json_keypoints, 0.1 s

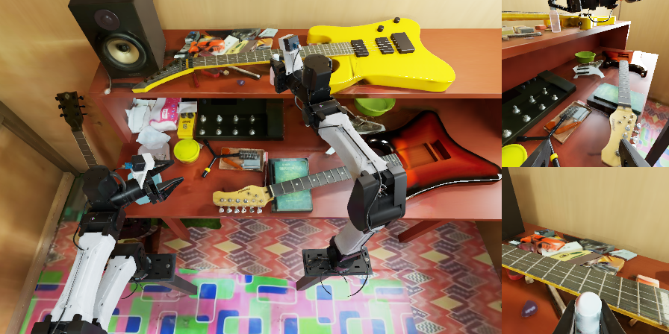R 500 -128 361, 88 46 -12, 47 -88 3, 20. L 214 165 242, 50 -86 -12, -86 -50 1, 61. Camera -148 -45 931, 47 0 -88, -3 -100 -1
{"right": {"points": [394.9, -183.6, 375.3, 491.0, -110.4, 360.7, 509.8, -145.9, 361.8]}, "left": {"points": [154.5, 268.5, 256.5, 179.2, 145.0, 242.6, 249.3, 185.7, 242.0]}}

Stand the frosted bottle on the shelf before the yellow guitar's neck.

{"right": {"points": [395.1, -182.6, 366.2, 494.1, -115.3, 349.1, 507.5, -141.1, 350.0]}, "left": {"points": [154.4, 268.2, 256.6, 178.5, 144.5, 242.7, 249.7, 185.8, 242.1]}}
